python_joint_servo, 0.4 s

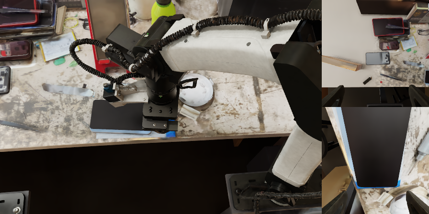R joints 52 99 63 -55 0 -30, 180 -83 47, -1 -1 -100, 99 -14 -1, 87. L joints 12 78 99 -84 5 12, 279 351 309, 46 0 -89, -2 -100 -1, 94. Camera -106 -56 702, 41 -3 -91, -8 -100 0
right.servo_j([0.906, 1.721, 1.100, -0.967, -0.001, -0.528])
right.gripper.move(0.087)
left.servo_j([0.207, 1.361, 1.727, -1.467, 0.095, 0.205])
left.gripper.move(0.094)

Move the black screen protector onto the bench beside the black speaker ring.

right.servo_j([0.902, 1.755, 1.047, -0.870, -0.002, -0.544])
right.gripper.move(0.088)
